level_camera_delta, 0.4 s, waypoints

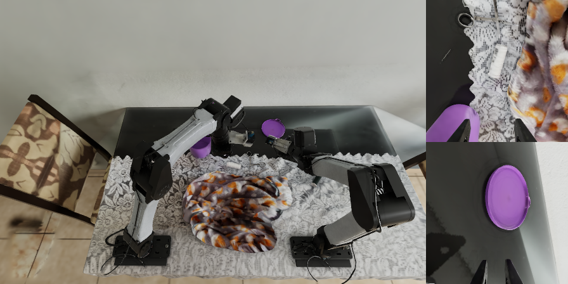R 293 819 478, -5 69 72, 33 -67 67, 20. L 27 743 400, 15 99 0, 0 0 -100, 45. Camera 869, -2 86 51, 100 2 0

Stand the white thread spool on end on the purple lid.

R538516467459574547514 L553537497506526527499
